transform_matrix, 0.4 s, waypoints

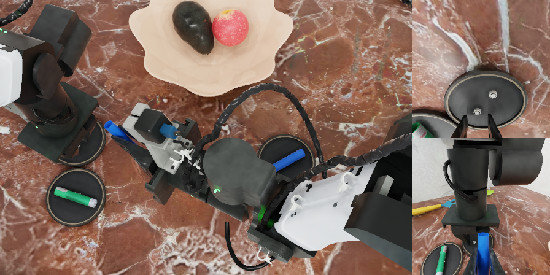R 231 118 116, 48 87 -13, 88 -48 0, 14. L 254 206 23, -3 -3 -100, 87 -50 -1, 23. Camera 4 2 718, 35 1 -94, 1 -100 -1
right matrix: 0.062 0.876 0.479 0.231 0.119 -0.483 0.867 0.118 0.991 0.003 -0.134 0.116; gripper: 0.014
left matrix: 0.495 0.868 -0.028 0.254 0.868 -0.496 -0.033 0.206 -0.042 -0.008 -0.999 0.023; gripper: 0.023

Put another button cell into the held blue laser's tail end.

right matrix: 0.061 0.875 0.481 0.231 0.118 -0.485 0.867 0.117 0.991 0.003 -0.133 0.116; gripper: 0.007
left matrix: 0.495 0.869 -0.018 0.257 0.869 -0.495 0.001 0.211 -0.008 -0.016 -1.000 0.019
